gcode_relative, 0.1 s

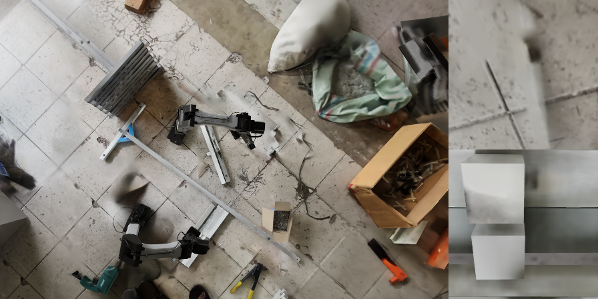R 317 -214 56, -2 -1 -100, -19 -98 2, 17. L 322 413 150, 0 0 -100, -58 -81 0, 62. Camera 326 233 1392, -3 4 -100, 91 42 -1

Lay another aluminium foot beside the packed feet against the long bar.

T1 G91 G1 X2.7 Y1.1 Z-2.5 A0.0 B0.0 C0.0 S0.0
T2 G91 G1 X0.0 Y0.0 Z0.0 A0.0 B0.0 C0.0 S62.4
